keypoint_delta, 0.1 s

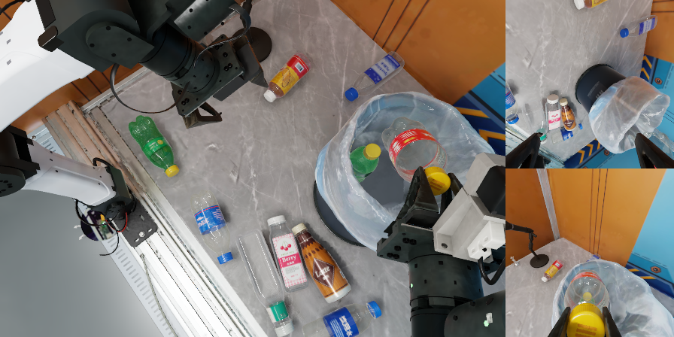R 198 346 91, 23 31 92, 97 -3 -23, 28. L -23 444 249, 50 86 7, 79 -49 37, 89. Camera 747, 0 96 30, 100 0 0

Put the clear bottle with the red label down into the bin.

R514493519514526488502525487 L484523514481514518483500520
